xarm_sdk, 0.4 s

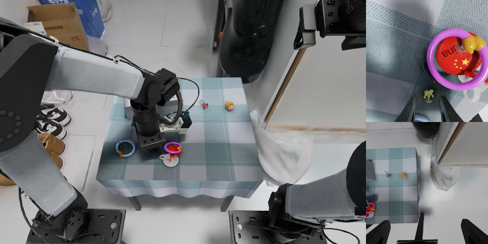R 271 -283 321, 45 -2 -89, -1 -100 1, 92. L 219 76 23, 0 1 -100, -95 -33 -1, 33. Camera -107 -19 571, 60 1 -80, 1 -100 0
right.set_servo_cartesian([271.3, -282.8, 320.6, 179.3, -27.1, -0.5])
right.set_gripper_position(850)
left.set_servo_cartesian([219.0, 76.5, 22.6, -179.6, 0.3, -71.0])
left.set_gripper_position(300)

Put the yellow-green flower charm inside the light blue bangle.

right.set_servo_cartesian([271.5, -282.8, 320.8, 179.3, -27.1, -0.5])
left.set_servo_cartesian([217.5, 77.3, 13.6, -179.9, 0.6, -70.3])
left.set_gripper_position(292)
